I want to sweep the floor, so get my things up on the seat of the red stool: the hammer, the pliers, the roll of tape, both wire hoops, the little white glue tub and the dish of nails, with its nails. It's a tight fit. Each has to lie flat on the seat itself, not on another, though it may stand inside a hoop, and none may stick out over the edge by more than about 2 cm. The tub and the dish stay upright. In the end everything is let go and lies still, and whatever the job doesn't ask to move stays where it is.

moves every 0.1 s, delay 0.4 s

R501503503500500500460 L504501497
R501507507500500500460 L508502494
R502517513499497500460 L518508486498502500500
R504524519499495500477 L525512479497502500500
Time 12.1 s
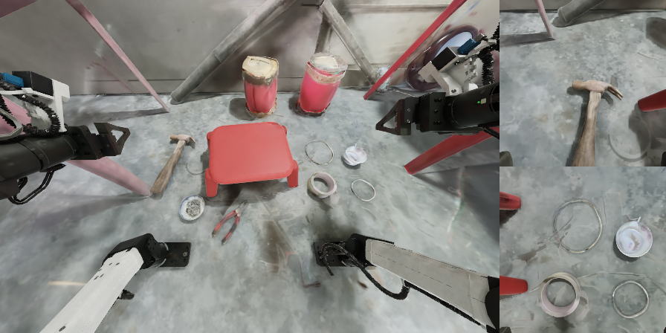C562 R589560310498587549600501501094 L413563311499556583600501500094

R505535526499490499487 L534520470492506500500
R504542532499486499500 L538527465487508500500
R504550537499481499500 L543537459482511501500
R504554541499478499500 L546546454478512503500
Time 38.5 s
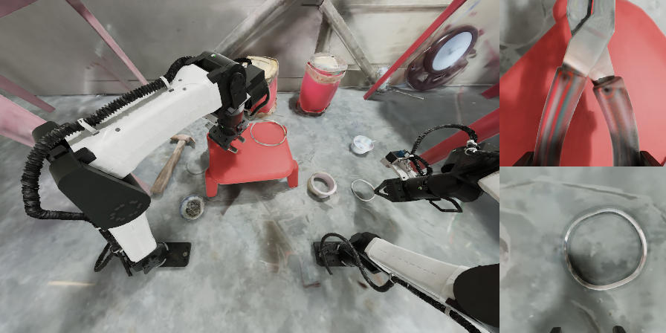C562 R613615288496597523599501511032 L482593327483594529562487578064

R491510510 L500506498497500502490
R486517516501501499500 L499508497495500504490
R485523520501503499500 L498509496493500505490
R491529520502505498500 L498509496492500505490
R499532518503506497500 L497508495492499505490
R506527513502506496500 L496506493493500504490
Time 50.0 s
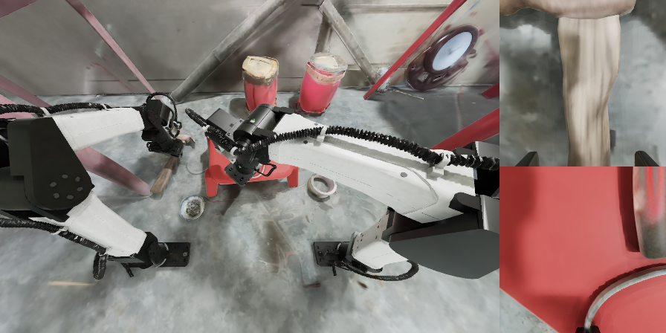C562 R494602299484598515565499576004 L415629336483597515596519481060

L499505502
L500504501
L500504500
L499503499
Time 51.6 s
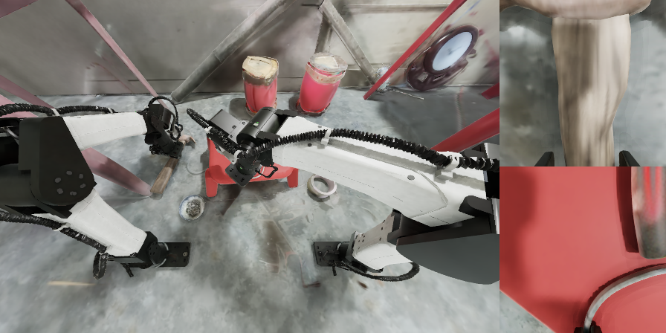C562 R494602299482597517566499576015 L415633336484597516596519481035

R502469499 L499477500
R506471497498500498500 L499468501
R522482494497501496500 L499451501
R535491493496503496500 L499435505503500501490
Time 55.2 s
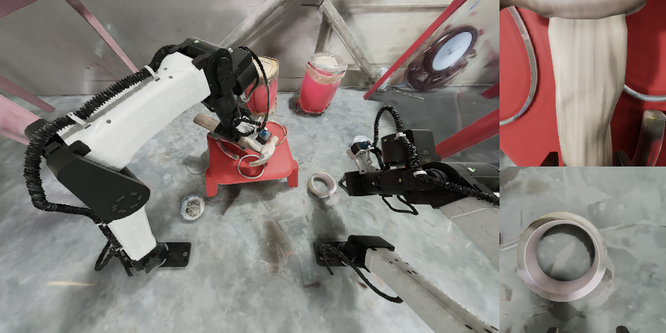C562 R580607293499594534600498509036 L497593324519598510443519420036

L516475502506503490490
L513475502505502490490
L513475502505501490490
L513475502505501491490
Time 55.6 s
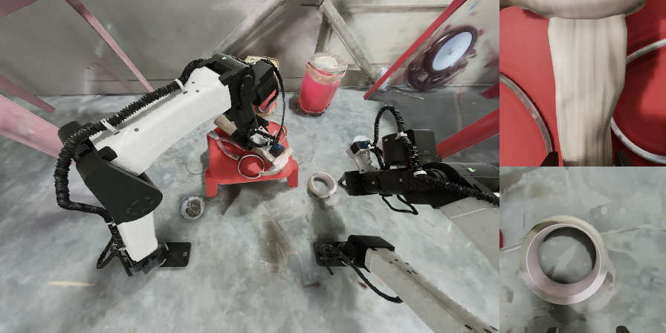C562 R579607293497593536599499511036 L506595321523597509434522429036

L511476502505501491490
L508477501504501492490
L507478501504501494490
L504479501504500495490
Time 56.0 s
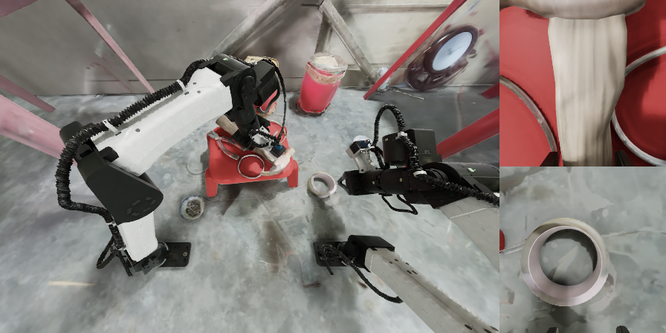C562 R579607294497593536599499511036 L507595321525596509434524429036

L502481500504500496490
L500488498
L499493498
L500499498
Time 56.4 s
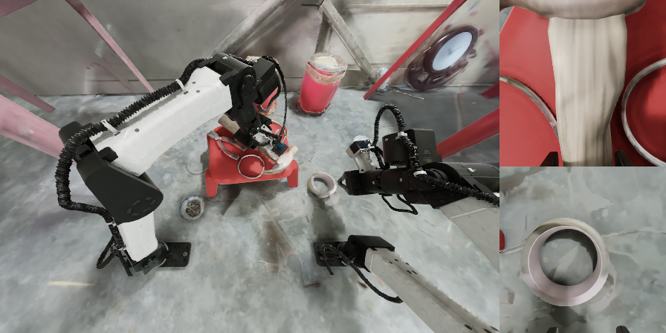C562 R579607294497593536599499511036 L509593322529595511434528430036

L500502499
L500503499
L500503499
R504506506 L500506499498500502490
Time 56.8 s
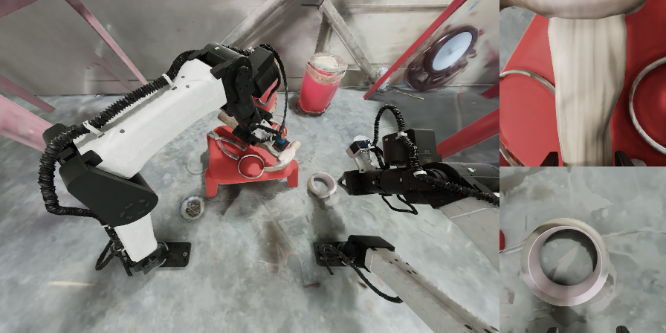C562 R579607294497593536599499511036 L509589322532594513435532431036

R507512511 L501509500496500504490
R511520519 L501511500495500506490
R511524524 L501516500493500508490
R509528524502498501500 L500528500490500511490
R505529522503497501500 L497537498488500514490
R502520517504497500500 L495537497488500513490
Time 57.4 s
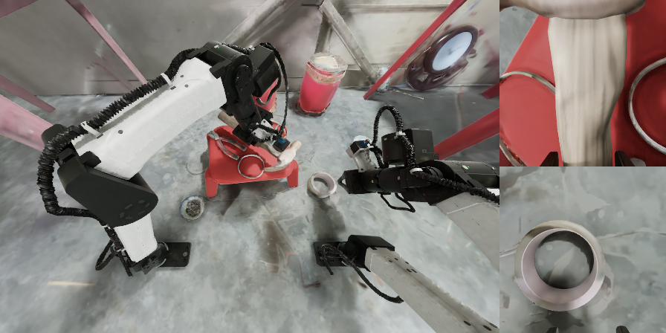C562 R581610295498594534600499509036 L510586322533593514435533431036

R500517514505497500500 L493535495490500511490
R500514512505498500500 L492531495492500509490
R499517509503498500500 L493531496493500508490
R499515508 L494532496493500508490
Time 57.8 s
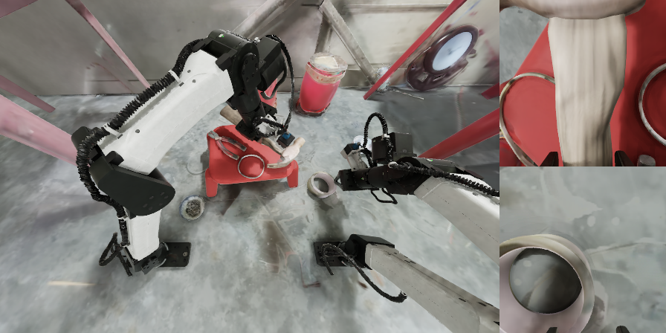C562 R584621300497595531600500509036 L512587323529595511434528431036

R499509507 L495529497494500507490
R499507506 L496526499495500506490
R498507505 L497525499496500506490
R498510503 L497526499496500506490
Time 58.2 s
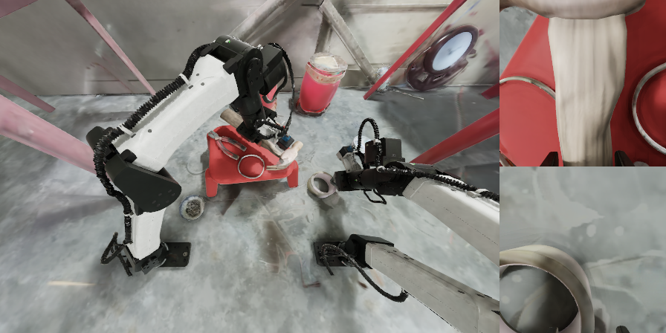C562 R584626302498594533600499509036 L511590322526596507433524430036

R498510503 L496526499496500505490
R498510503 L496525499496499505490
R498508503 L496522499497499505490
R499505502 L496515499497499504490
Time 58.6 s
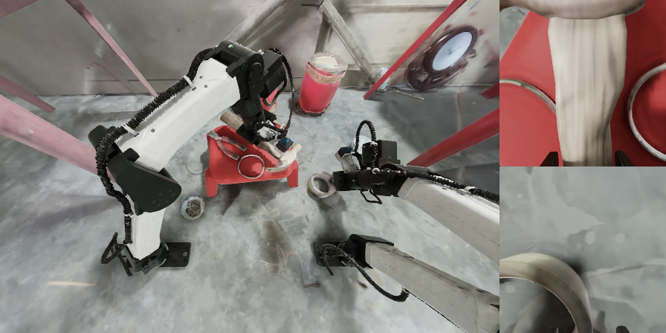C562 R584628303498594535600499509036 L511592322526596507433523430036

R499503502 L496514500498500504490
R498502502 L495514498497500504490
R498502501 L495514498497500504490
R498502500 L495513498497500504490
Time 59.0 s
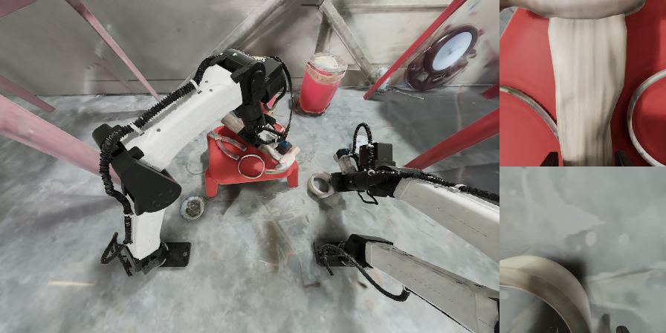C562 R584631303498594535600499509036 L511595322525597506432521430036

R498502500 L496510499498499503490
R498502500 L497507500499499503490
R498501500 L497507500
L498505501
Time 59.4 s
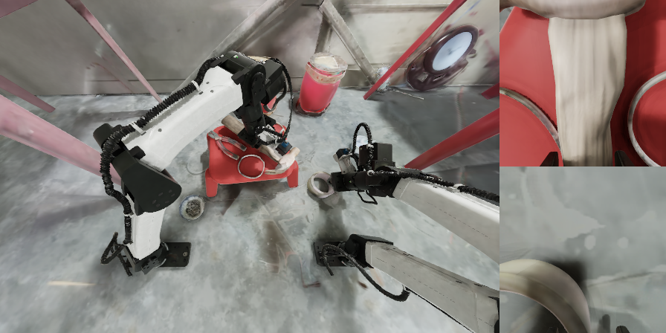C562 R584630303498593536600499509036 L511596322524597505432520429036

L498505501
L498505500
L499504500
L499504500
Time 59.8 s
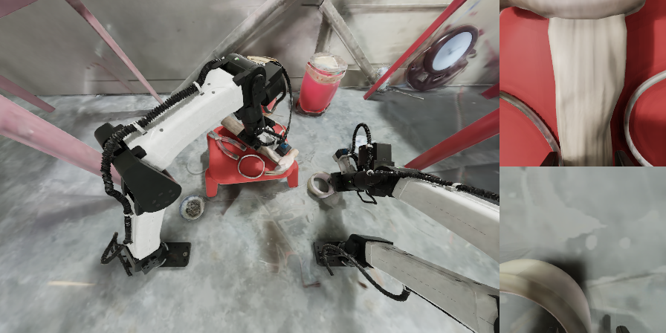C562 R584631303497594535599499510036 L510597322523597504432519429036

L499504500
L499504499
R500500499500500500464 L500502499
R500500500500500500464 L501500499
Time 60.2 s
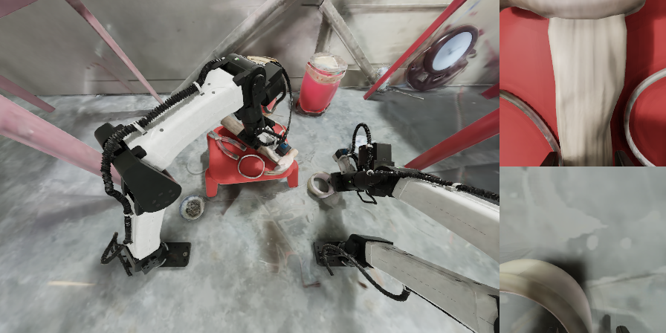C562 R584631303497593535599499510036 L510597322522597505432519429036

R500500499500500500486 L501499499499500500517
R502500499500501499489 L501496499499500500517
R502495499500501499489 L501491499501500498515
R502490499500501499489 L498491497501500498500
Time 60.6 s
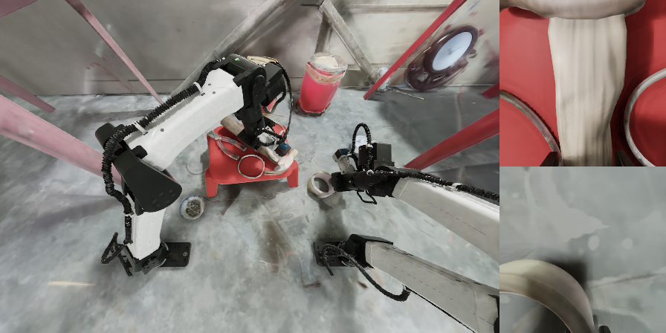C562 R583631304496593535599500511013 L510598322522598504432518429036

R502480502 L495489495501500498500
R503469504 L493482494502500497500
R506458520 L493474495504500495500
R509453532 L493471495505500494500
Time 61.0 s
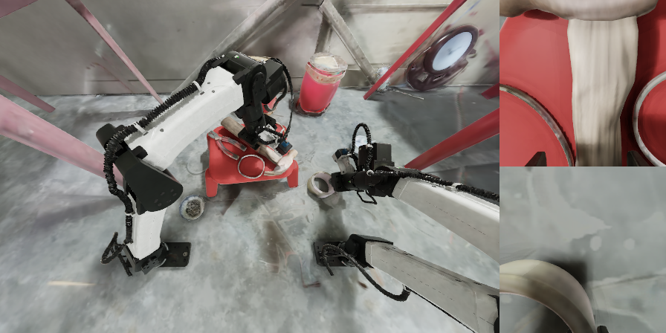C562 R583631304496593535599500511013 L511596323523597506432521429051

R506451543501500499490 L491469495506500493500
R502453545 L491468496506500492500
R493452544497499500490 L486472491505500492500
R485449542497499500490 L482477487505499493500
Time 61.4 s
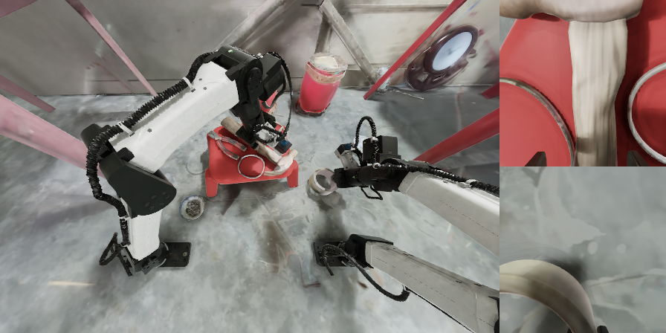C562 R584621309496593537599500511013 L510590322527596510433526430051

R476450536497500500490 L471491477503495493500
R471452531496502500490 L465500472502490492500
R466457524495503499490 L457511466503480489469
R464460521495504499490 L456515465505473486469
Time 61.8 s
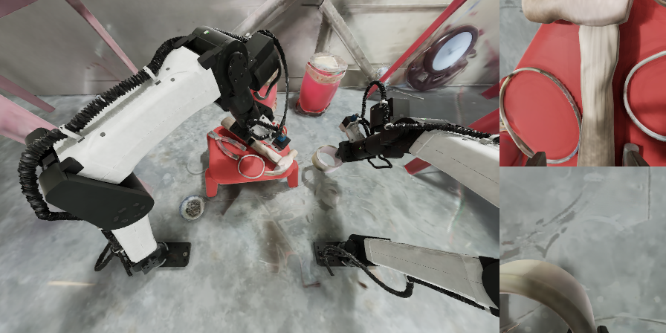C562 R583606327495592538599499515013 L507582318533593516435535432051

R461465516495504499490 L454522465507466484484
R460469513495505499490 L454524468510463483500
R459475510495505499490 L456528468512461483500
R458480508495505499490 L455530469513460484500
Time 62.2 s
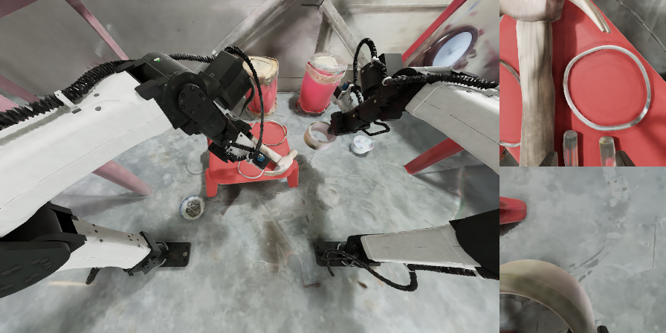C562 R570591340493592539598499519013 L492586303536591520447537424021

R458489505496506498490 L453531471514459485500
R458494504496506498490 L449533473514457486500
R464503502497506498490 L446535474515456488500
R470508502498506498490 L442537476515454491500
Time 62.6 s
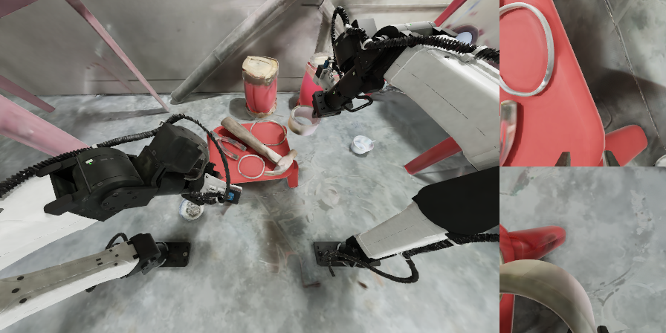C562 R553582347492592538598500521013 L475597285538584538478549415021

R479512501498506498490 L439536481514456495500
R490506502499506498490 L448523498513462496500
R498499504501506499490 L457512507514469497500
R504493504502505499490 L468502514513477497500
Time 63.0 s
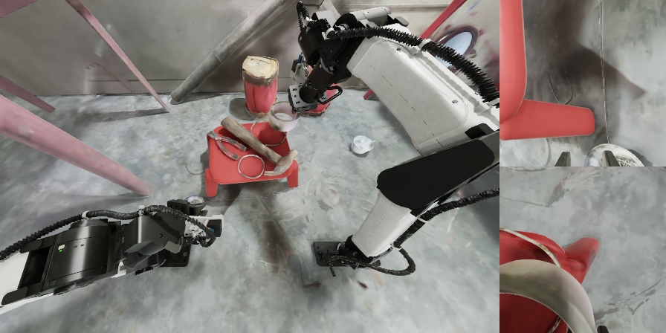C562 R537584348492593535598500522013 L464609269537575555506557418021

R505492503502505499490 L477496518511483497500
R505492503502504499490 L483495517510490499500
R505493502502504499490 L485497514509494501500
R504495502501503499490 L487497513509496503500
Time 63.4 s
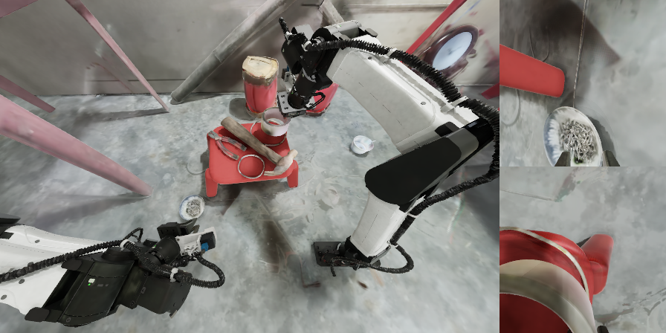C562 R533587348494594533598499520013 L456615264523573564526559424021

R503498501 L487498512508497504500
R502499500 L490498510507499504500
R501502500 L493498507505499503500
R501502499 L496498504503500502500
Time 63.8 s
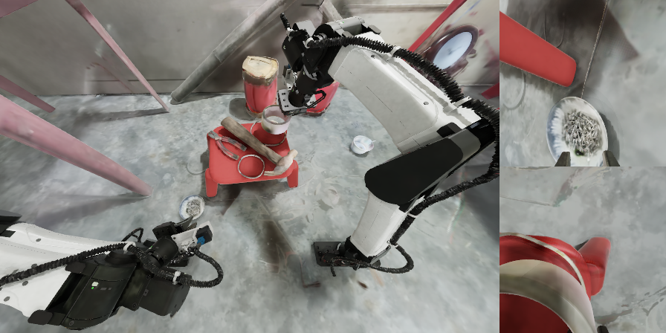C562 R534585349495594535598499518013 L454615265521571568535559427021

R501502500 L498499502
hold
hold
hold
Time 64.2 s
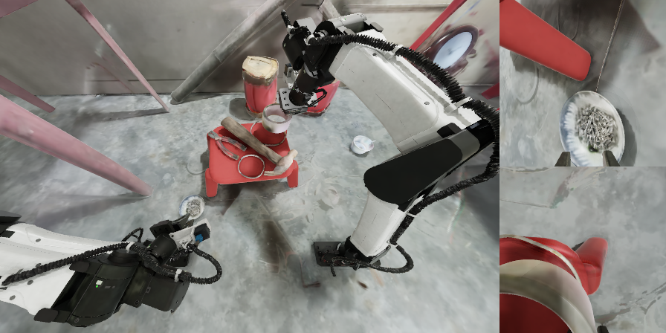C562 R534584349496594535599498517013 L452614267518567572534564431021

hold
R495504500 L503508497500496500500
R490506499 L506516496501492500500
R486509500 L509523494501487500500
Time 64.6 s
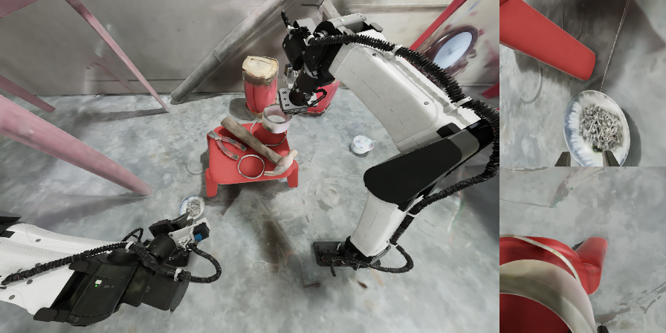C562 R534585349496594535599498517013 L451614268518567572534565432021

R481510499 L513525492500485495500
R482512500501501500490 L516525492500483491500
R486514502 L515527494499482489500
R491515504 L511526500498484489500
R495513505503501501490 L507523504497488489500
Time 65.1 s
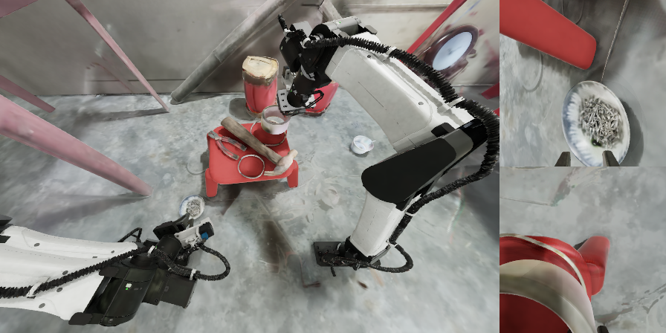C562 R532587348496594533598498517013 L451620268503565576534571438021

R495509506504501502490 L504520506497491490500
R495503506505501502490 L504517505498495493500
R495497506506500503490 L505514504499498496500
R495494505506500503490 L505512504499500497500
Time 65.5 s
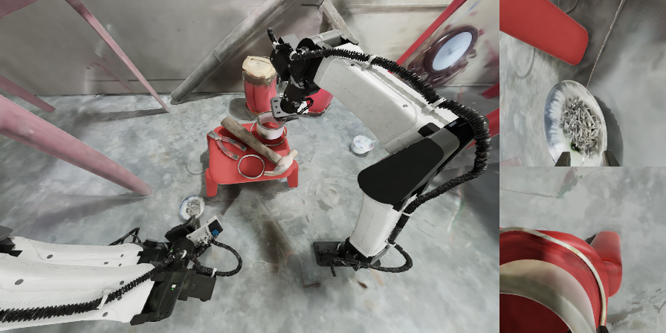C562 R530592347498595531599496516013 L452627269494563577546571446021

R495496504505500503490 L504510504
R495497504505500502490 L504509505
R495498504505500502490 L506508505
R496499504504500502490 L506508505500502498500
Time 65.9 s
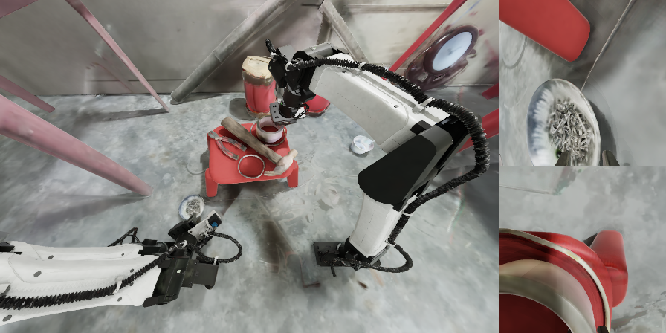C562 R529596347498595531599496516013 L451631271492564576552568448021

R496499504504500502490 L507506503500503498500
R495499504504500502490 L507503501500503498500
R495499504504500502490 L508501500500502498500
R495499504504500502490 L507501500
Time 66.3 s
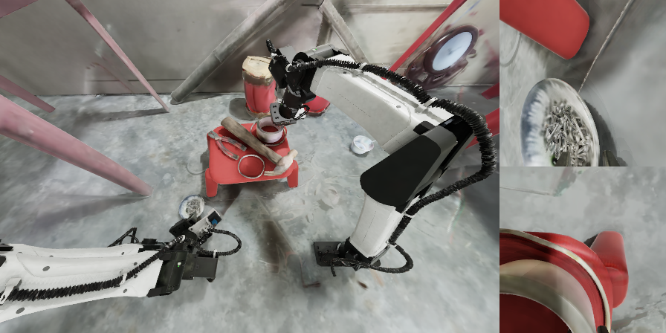C562 R530596347498595531599497516013 L450633272491565576552568448021

R495499504504500502490 L507501500
R496499504503500502490 L506501500
R496498504 L505500500
R496498503 L503500500
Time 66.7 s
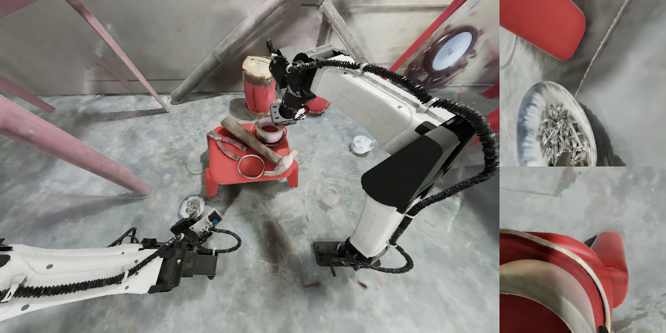C562 R530596347498595532599497516013 L450634273492565576551568447021

R498498501
R499499499
hold
hold
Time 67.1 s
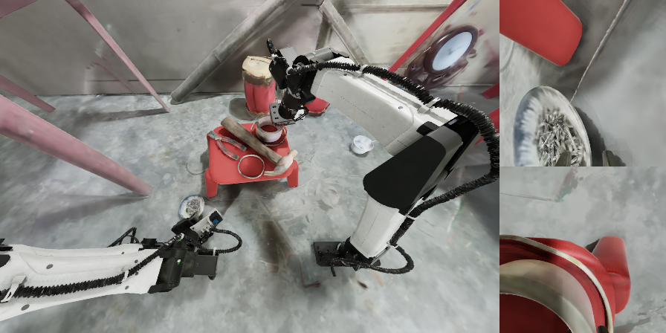C562 R529596348497594535599498516013 L451634273494565576552567447021

hold
hold
hold
hold
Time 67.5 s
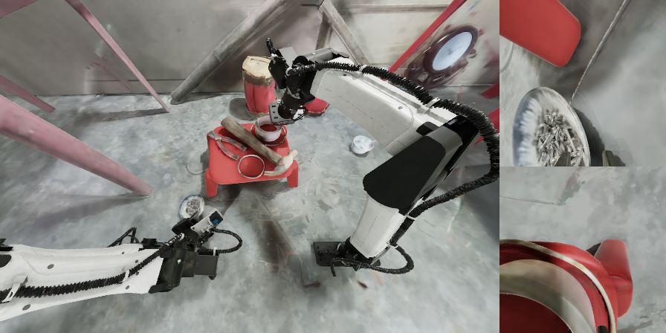C562 R528596349496594535599498516013 L451634273494565576552567447021

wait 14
R500498501501500500514 L500500500500500500480
R500498501501500500512 L500500500500500500480
R499494501501500500509 L500500500500500500494
R499489501
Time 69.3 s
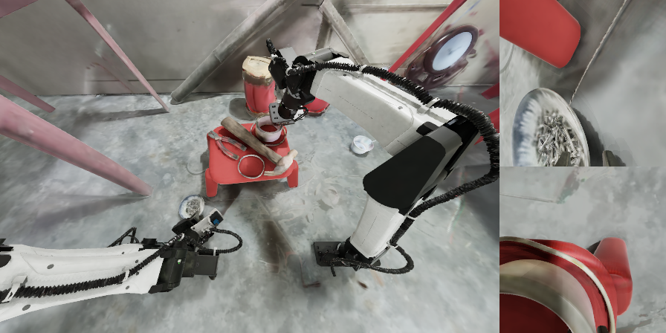C562 R529596348497594534599498516013 L452634273494565576552567447021

R499481501503500501500 L500496500
R499475500503500501500 L499492500
R500471499503500501500 L499483500
R500464499504500501500 L498475500
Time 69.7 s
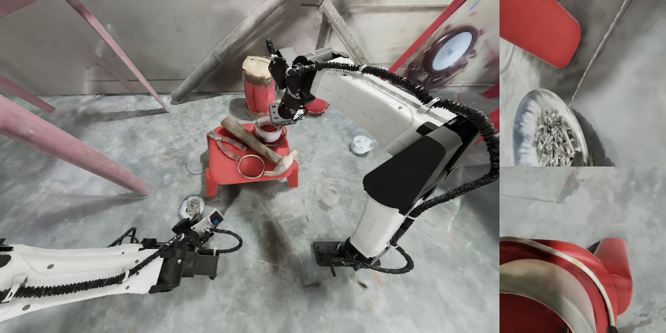C562 R529595348496594535599498516024 L452634273494565576552567447005

R509470498503500501500 L497466500500501502496
R518480496 L494460501500502504496
R536494494498502498500 L493453503500504505496
R549498495498503497500 L493447504500506506496
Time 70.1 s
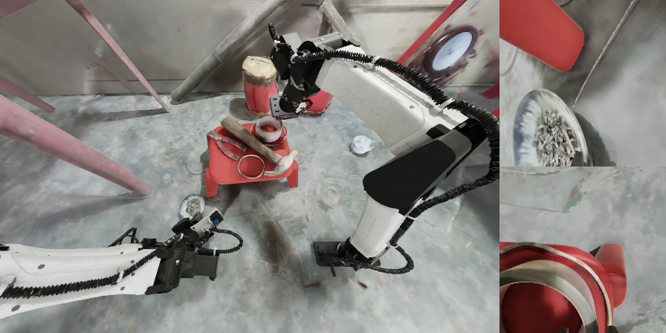C562 R528586349494592540599500516024 L453630273496565576554565447005

R567505495498507496509 L496443507501507508496
R573511497498508496509 L499442508501509509496
R577518500498509496505 L505444513501510509496
R578521503498509496500 L511447515501511508496
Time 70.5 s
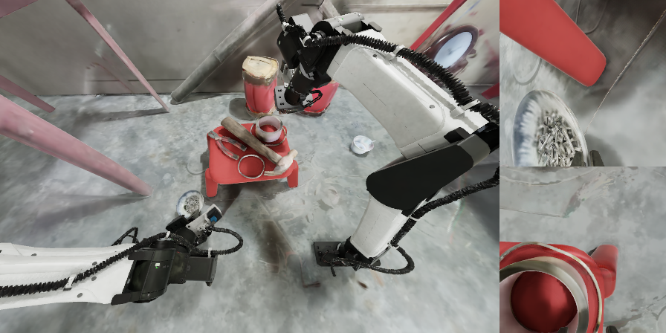C562 R534582348495592539599500513024 L456616273501565576556562446005

R579523504498509495500 L520455520501511507496
R578524504498509495500 L529463521500512506496
R578524503498509495500 L538477523499513505496
R579525503498509495500 L547486524499514501496
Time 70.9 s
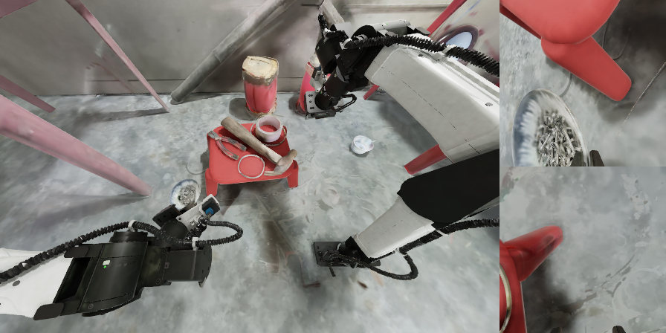C562 R561588345504594533600496500032 L459597277503565576552564443005

R578525503498509495500 L550495523499513498496
R577529503497508495500 L550497522500512495496
R571532503496507496500 L548498519501510492496
R566537503494505496500 L545500518501509491496
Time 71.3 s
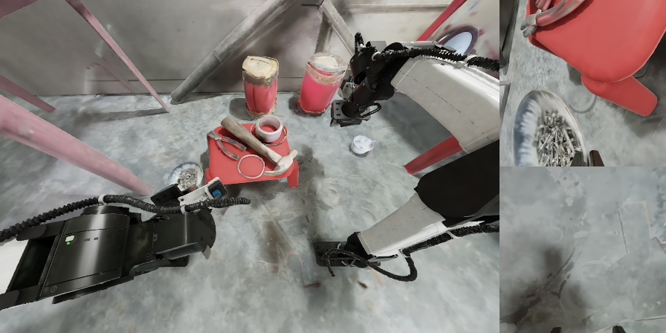C562 R586595344512596526599492485032 L465589285501565576541569440005

R556535502494502497500 L539500515501507490496
R549529503496500497500 L535500513502505490496
R533518505498498497500 L528496508502504490496
R519511507500498498500 L523494505502504490496
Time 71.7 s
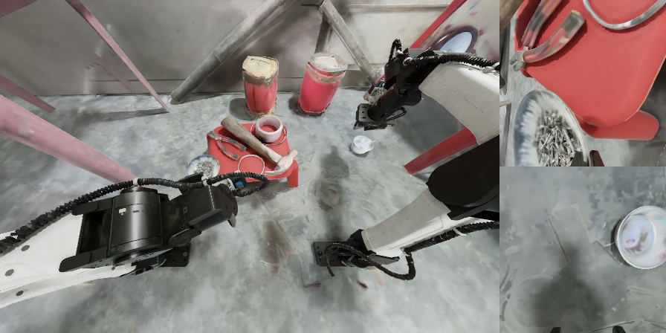C562 R609601344517596523596489473032 L474592292504567574533569436005

R510508508500497498500 L518492503501503491496
R508507508 L515493502501502491496
R507507508 L514493502501502492497
R507508507 L514493502501502492496
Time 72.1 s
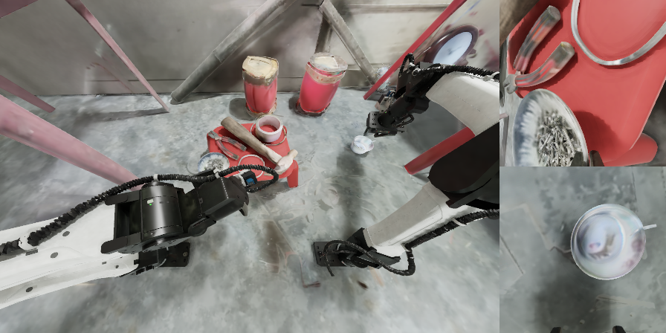C562 R620606342519596519595487472032 L479594294506566574532569435005

R505507506 L512493502501502492497
R504505503 L509494501501501494497
R503502502 L506495501500500496496
R502500501 L503497500
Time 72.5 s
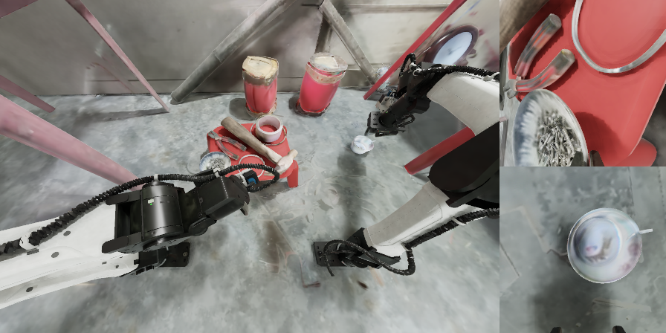C562 R621607344519596519595486473032 L480594295509566575533569435005

R502499500 L502497500
L501497500
L501497500
L500499500
